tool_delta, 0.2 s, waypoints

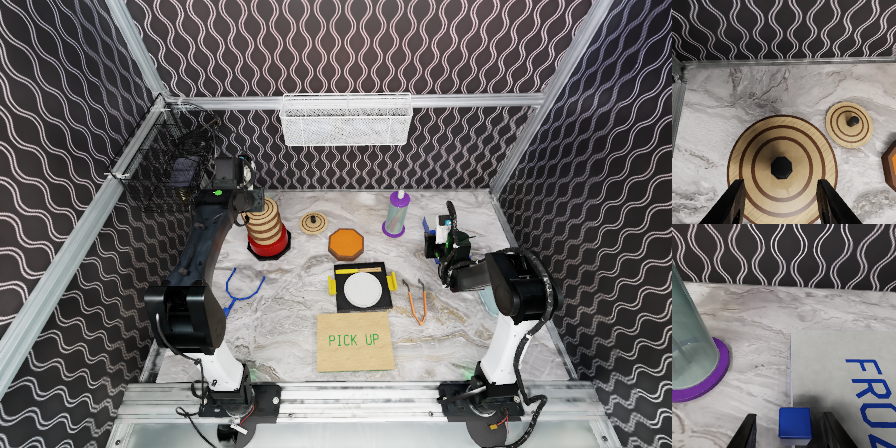R 318 820 604, -9 37 92, 100 0 9, 39. L -246 628 596, 1 71 70, 100 0 -1, 46. Camera 879, -1 78 62, 100 1 0

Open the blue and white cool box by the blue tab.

R501503504499500500473 L500500500500500500499
